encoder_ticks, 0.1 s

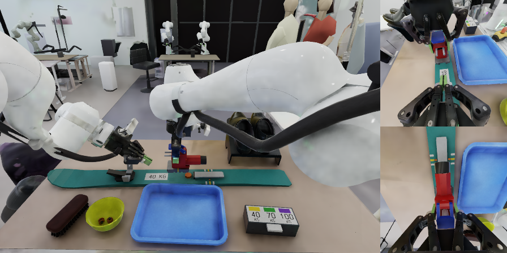R joints 52 34 -16 -80 12 115 126, 551 61 113, 0 5 -100, -100 -2 0, 45. L joints -33 15 28 -122 -71 116 131, 547 168 93, 0 -80 -61, -100 -1 0, 0. Camera -99 1 590, 88 1 -47, 1 -100 0
2636,2433,1868,1137,2188,3353,3485,45,1671,2218,2365,659,1239,3363,3534,0

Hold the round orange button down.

2621,2352,1854,1024,2178,3387,3442,5,1634,2250,2325,680,1186,3422,3520,0
